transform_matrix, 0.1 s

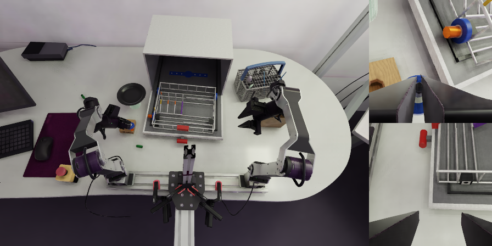R 220 -227 194, 8 57 -82, 100 -8 4, 41. L 257 286 101, 38 -45 -81, -42 -86 28, 8. Camera -188 14 920, 48 0 -88, 2 -100 1
right matrix: 0.046 0.996 0.076 0.220 0.818 -0.081 0.569 -0.227 0.573 0.036 -0.819 0.194; gripper: 0.041
left matrix: 0.822 -0.420 0.385 0.257 -0.230 -0.862 -0.451 0.286 0.521 0.282 -0.805 0.101; gripper: 0.008

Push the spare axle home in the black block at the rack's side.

right matrix: 0.046 0.996 0.076 0.220 0.819 -0.081 0.569 -0.227 0.572 0.036 -0.819 0.194; gripper: 0.042
left matrix: 0.892 -0.288 0.348 0.248 -0.120 -0.894 -0.432 0.271 0.436 0.344 -0.832 0.096; gripper: 0.000
